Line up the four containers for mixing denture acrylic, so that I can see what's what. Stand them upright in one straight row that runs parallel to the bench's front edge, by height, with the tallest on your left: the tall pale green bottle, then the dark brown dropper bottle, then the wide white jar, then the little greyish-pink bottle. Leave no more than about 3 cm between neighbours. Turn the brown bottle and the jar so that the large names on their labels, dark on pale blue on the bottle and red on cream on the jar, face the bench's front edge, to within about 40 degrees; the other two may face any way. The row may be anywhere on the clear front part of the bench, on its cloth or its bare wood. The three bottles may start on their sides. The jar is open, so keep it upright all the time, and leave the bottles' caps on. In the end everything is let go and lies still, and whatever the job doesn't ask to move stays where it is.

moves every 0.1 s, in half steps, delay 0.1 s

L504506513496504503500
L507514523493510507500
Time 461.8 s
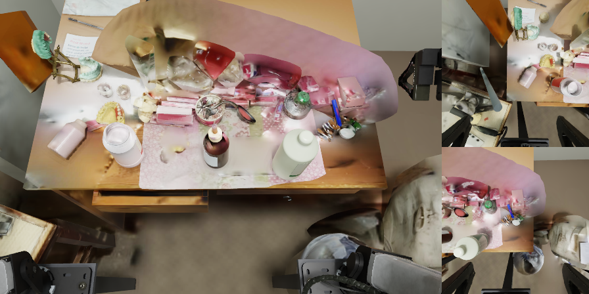C567 R583606318501588548600499499093 L403608317500588547600499501093

L515528542486518512500
L520536553482524516500
L527546554479528520500
L530554548477530519500
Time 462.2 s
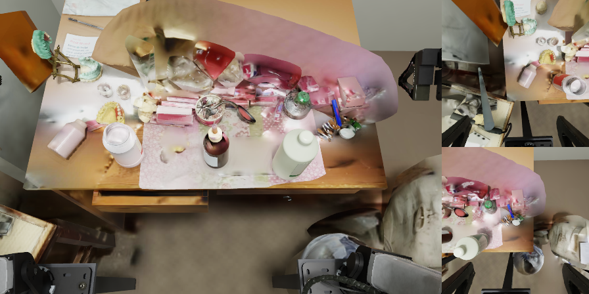C567 R583606318501588548600499499093 L407614323500592538600503492093

L522542533484524518500
L521546527484522518494
L523554523482522518494
L522552519484520516500
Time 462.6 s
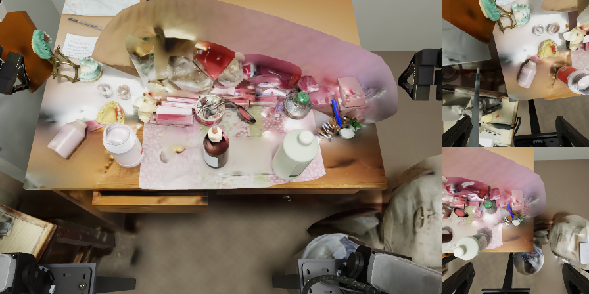C567 R583606318501588548600499499093 L412622328498596527597509478090

L521568507478520515495
L519576496476520515495
L517572492476520515500
L517578490474520515494
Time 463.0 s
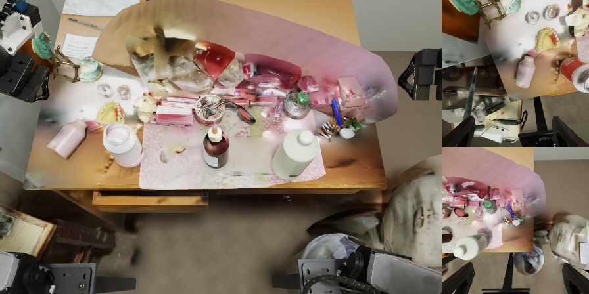C567 R583606318501588548600499499093 L416632329494599516593512466084

L514582488474520515494
L512584483474520515500
L512588487474518513500
L509584493478516513500
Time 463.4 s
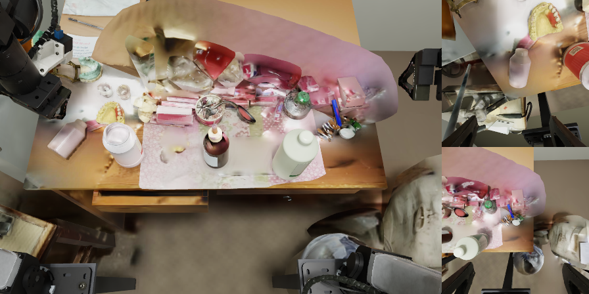C567 R583606318501588548600499499093 L419645327488599503589512456078

L506578499480514512500
L502554498487510508500
L497542506491506507500
L495536507493504505500
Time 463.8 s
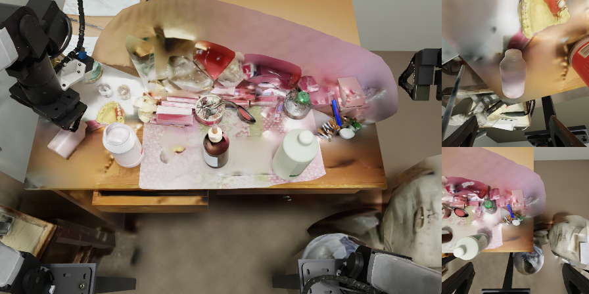C567 R583606318501588548600499499093 L421655327484599495586511450078

L495540509491504505500
L497540506489504505500
L496534501489504505500
L494526497493502505500
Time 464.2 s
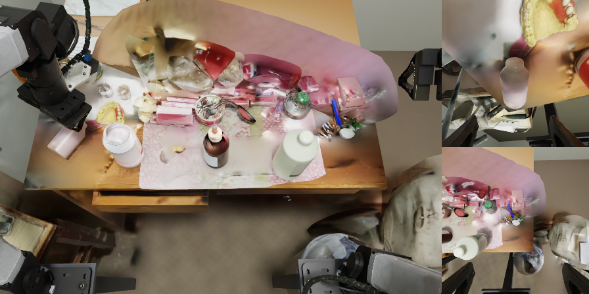C567 R583606318501588548600499499093 L421660329483598494585511449078

L493524495494502503500
L493524491494502503500
L493528491494502503500
L493528489494502503500
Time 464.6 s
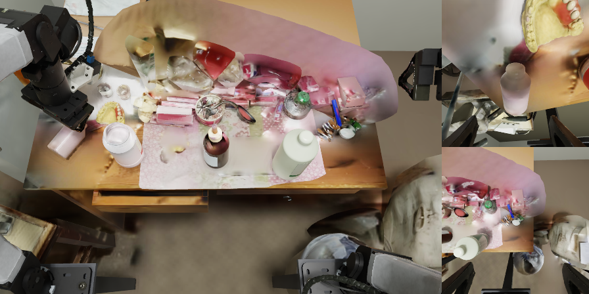C567 R583606318501588548600499499093 L421663330483598494585512449078

L493522489494502503500
L495516491494502503500
L495512491494502503500
L493510489492502503500
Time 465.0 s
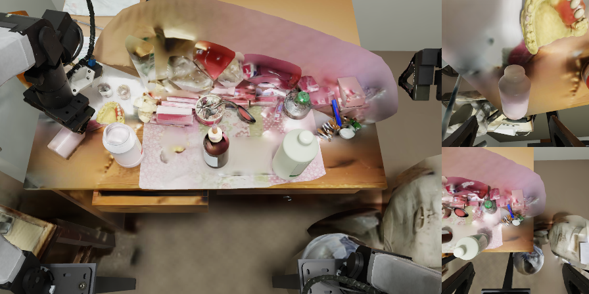C567 R583606318501588548600499499093 L421665330483598494585512448078

L493510489492502503500
L494510487492502503500
L495508489494502503500
L495504491
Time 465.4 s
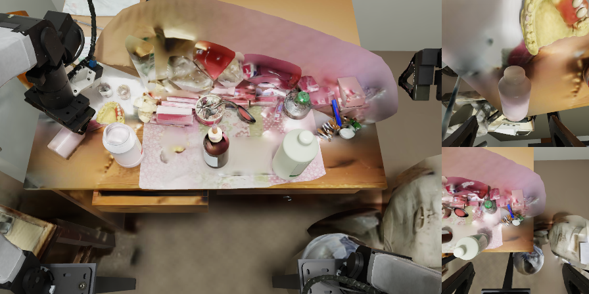C567 R583606318501588548600499499093 L420666330482598493584512448078

L497502494
L499502494
L499500494
hold
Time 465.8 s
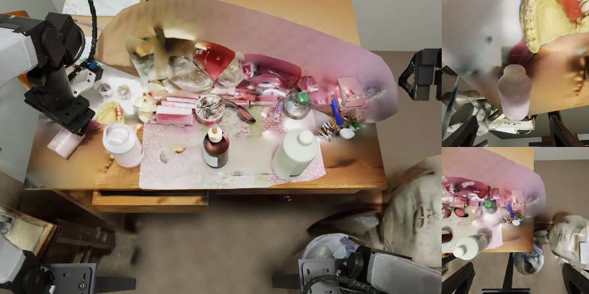C567 R583606318501588548600499499093 L420666329481598492584512447078

hold
hold
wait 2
L496522498
L492540497
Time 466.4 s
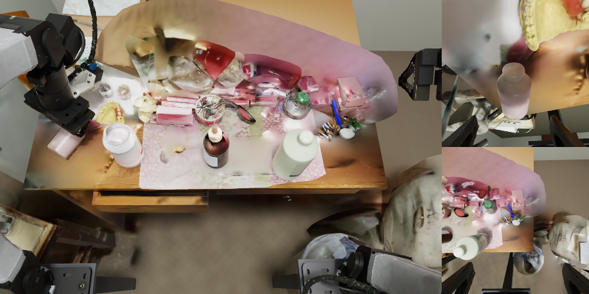C567 R583606318501588548600499499093 L420666328481598491584511447078

L492542499
L493540509504498499500
L492534517508496497500
L492532515508496499500
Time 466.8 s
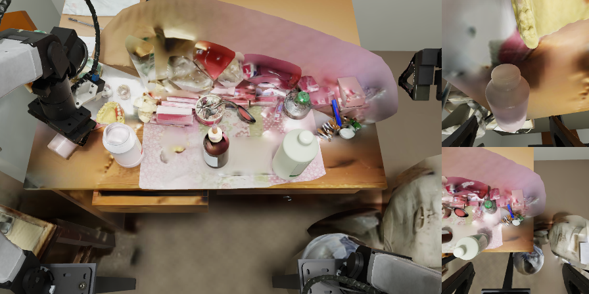C567 R583606318501588548600499499093 L419672326481597489584510447078

L492528513506498499500
L494524513506498499500
L496518514506498499500
L494516513
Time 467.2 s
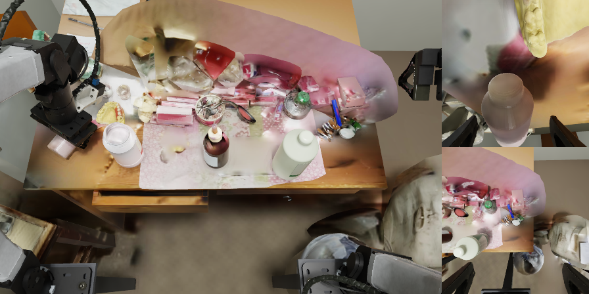C567 R583606318501588548600499499093 L418676326481598489584511447078

L495518511
L495520509
L495518509
L495512511
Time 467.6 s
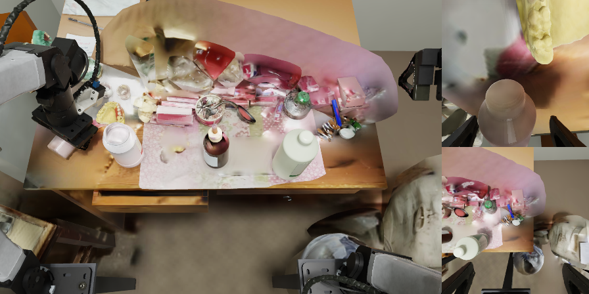C567 R583606318501588548600499499093 L418679326481598490584511447078

L497506512
L497504510504500499485
L497504508502500498485
L497504508502498498492
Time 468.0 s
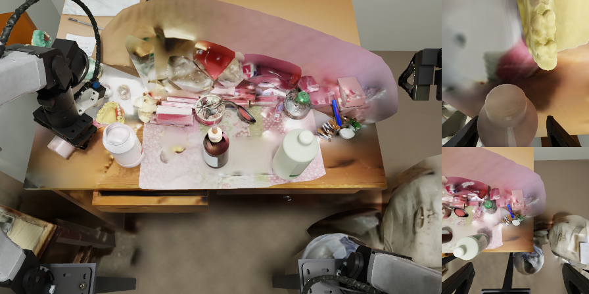C567 R583606318501588548600499499093 L418680326481598490584511447068

L497502508
L499502506
L501500504
L501498504502500498460
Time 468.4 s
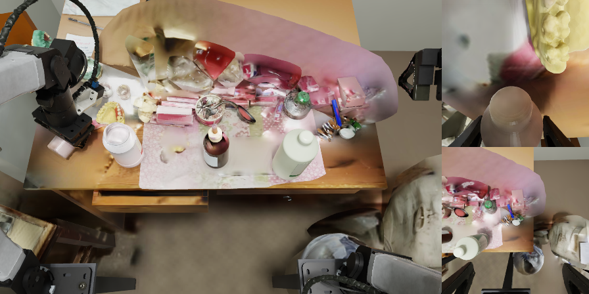C567 R583606318501588548600499499093 L417680327481598491585511448064

L502498502500500500460
L502498502500500500460
L502498500500500500460
L502498500500500500460
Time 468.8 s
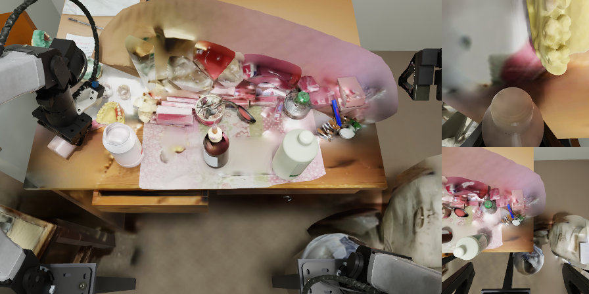C567 R583606318501588548600499499093 L417680327481598491585511448049

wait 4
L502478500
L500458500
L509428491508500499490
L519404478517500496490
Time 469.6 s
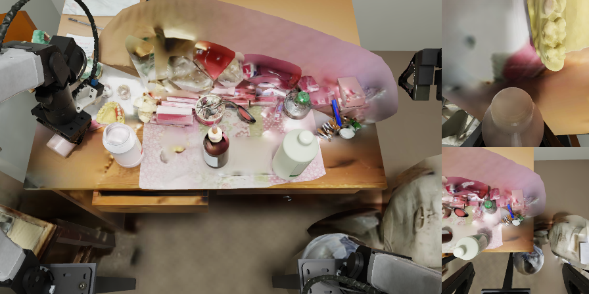C567 R583606318501588548600499499093 L417678328481598491585511448049

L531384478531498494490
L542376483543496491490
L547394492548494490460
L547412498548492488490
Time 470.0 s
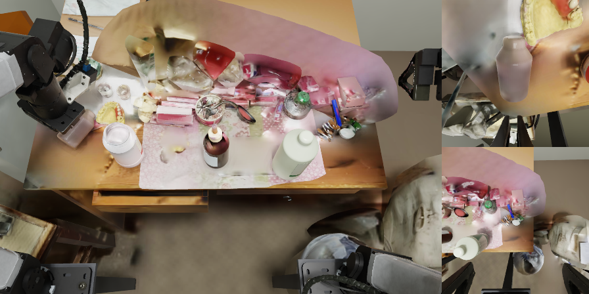C567 R583606318501588548600499499093 L421661326484598507585518450007

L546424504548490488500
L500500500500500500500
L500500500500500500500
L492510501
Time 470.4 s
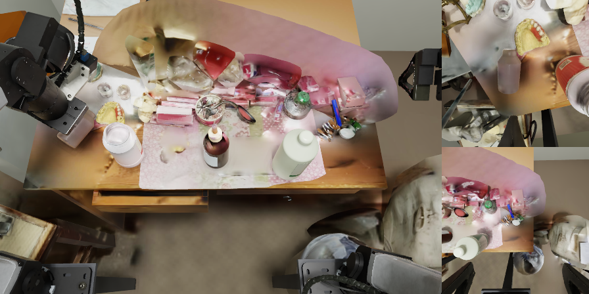C567 R583606318501588548600499499093 L427652325487597520586521453000

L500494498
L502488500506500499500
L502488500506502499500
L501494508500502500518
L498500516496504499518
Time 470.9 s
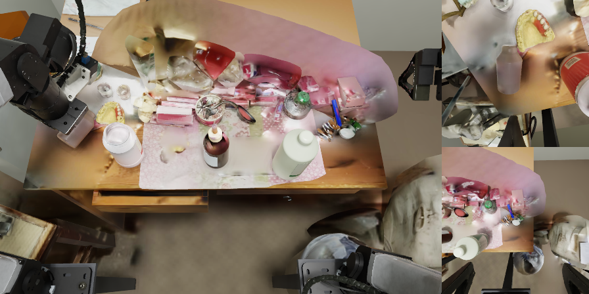C567 R583606318501588548600499499093 L426654325486598517586520453002

L495508522490504499532
L493520525486504500519
L489528523482504500529
L491530521484504500520
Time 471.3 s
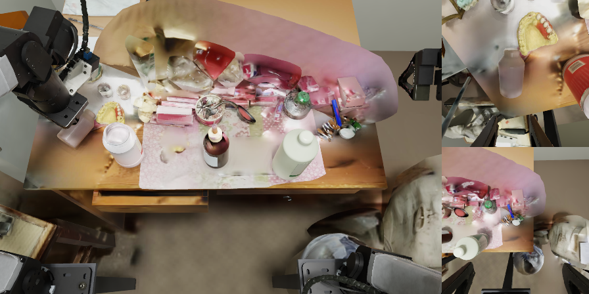C567 R583606318501588548600499499093 L425656328486598512585518451040

L489538521484504500529
L487546521486504500519
L488558517488504498512
L488562515492502499500
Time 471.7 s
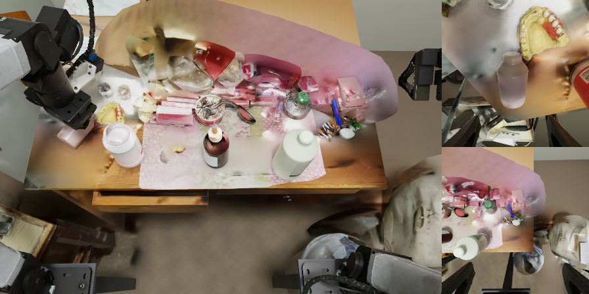C567 R583606318501588548600499499093 L423662331485599503585514449073

L490558513
L493550507
L493546505
L493540505
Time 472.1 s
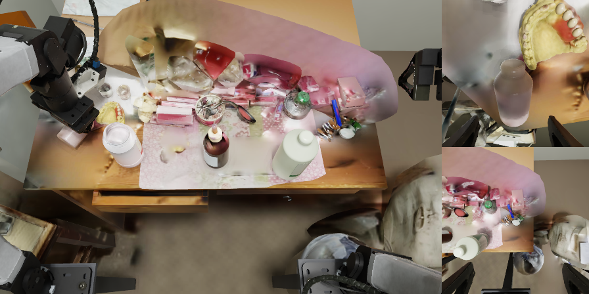C567 R583606318501588548600499499093 L422669332485599501584513448075

L494538503
L494536501
L494534501
L496528501
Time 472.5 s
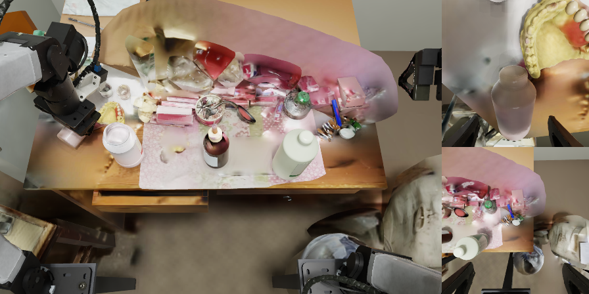C567 R583606318501588548600499499093 L422673333485599502584513448075

L496528499
L496530499
L494530497
L494526497
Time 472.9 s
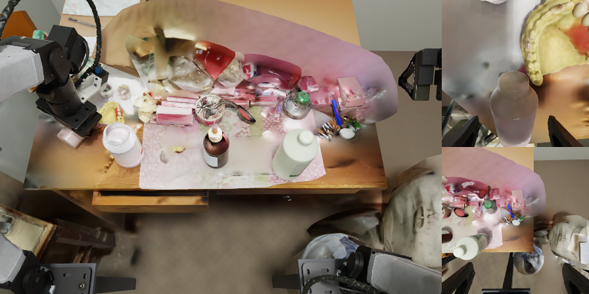C567 R583606318501588548600499499093 L422676333485599502584514448075

L494520497
L496516498498500498488
L497514496498500498488
L497514494496500499493
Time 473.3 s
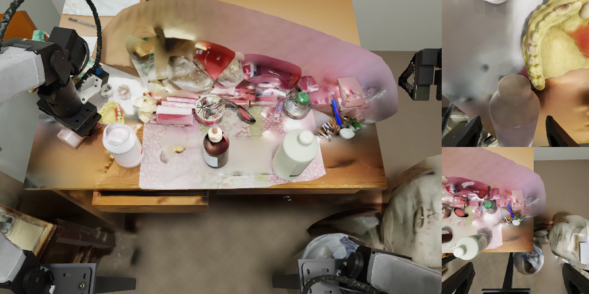C567 R583606318501588548600499499093 L421677334486599503584514448067

L497514494
L497512496
L497508496
L498504498500500500460
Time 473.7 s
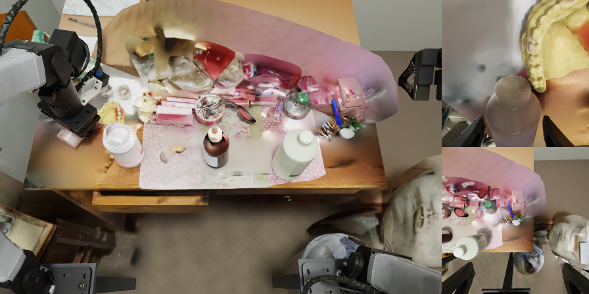C567 R583606318501588548600499499093 L421678333486599501584513447064

L500500500500500500460
L502500500502500500460
L502498500502500500460
L502498500502500500460
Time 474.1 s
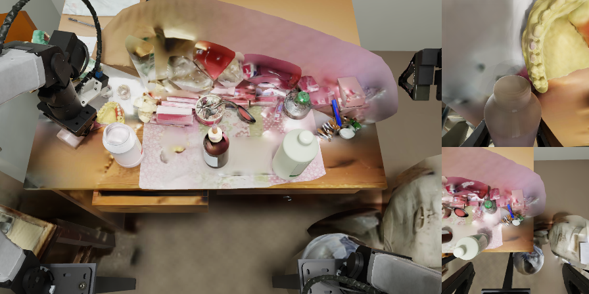C567 R583606318501588548600499499093 L421679333486599501584513448048

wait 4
L502472502504502499490
L501444504506502499490
L505410495516498498490
L506378487527496495490
L514366488541494493490
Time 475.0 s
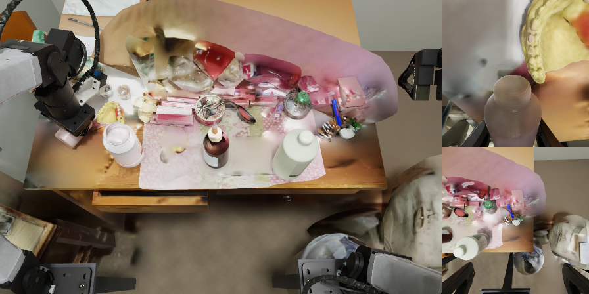C567 R583606318501588548600499499093 L421674332486599503584514448048

L520378486548490490490
L532404490548490490490
L538416503550488490490
L546418518556488489490
